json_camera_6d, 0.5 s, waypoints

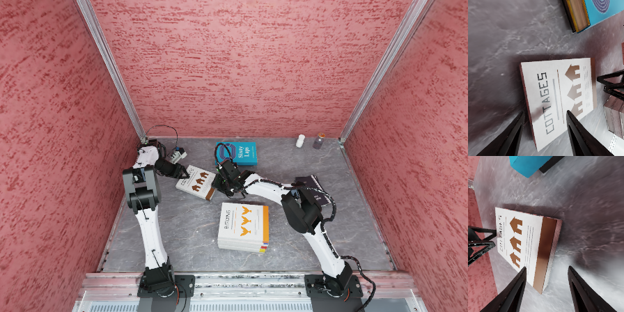R -77 145 1027, -48 22 85, 81 48 34, 58. L -248 97 1063, 56 44 70, 76 6 -65, 60. Camera 925, 1 -63 -77
{"right": {"position": [-0.077, 0.145, 1.027], "rotation": [0.332, -0.851, 0.408, 0.810, 0.478, 0.338], "gripper": 0.058}, "left": {"position": [-0.248, 0.097, 1.063], "rotation": [0.325, -0.896, 0.302, 0.759, 0.056, -0.649], "gripper": 0.060}}

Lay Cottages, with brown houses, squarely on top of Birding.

{"right": {"position": [-0.078, 0.144, 1.026], "rotation": [0.338, -0.852, 0.401, 0.809, 0.480, 0.339], "gripper": 0.057}, "left": {"position": [-0.246, 0.099, 1.063], "rotation": [0.319, -0.897, 0.306, 0.754, 0.045, -0.655], "gripper": 0.060}}
